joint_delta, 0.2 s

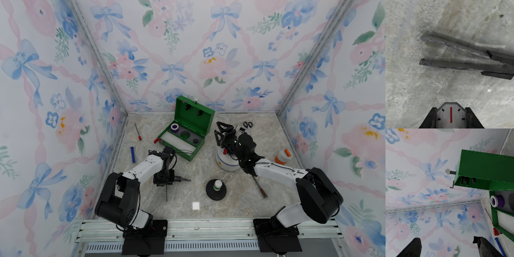R joints 33 90 47 40 2 96, 406 -44 261, 86 52 -5, -10 7 -99, 64. L joints -20 87 48 -57 3 -25, 197 223 49, -11 -3 -99, 9 -100 2, 32. Camera -94 95 902, 61 -2 -79, -1 -100 1

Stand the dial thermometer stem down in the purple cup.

R500500500500500500501 L536484581548493556489
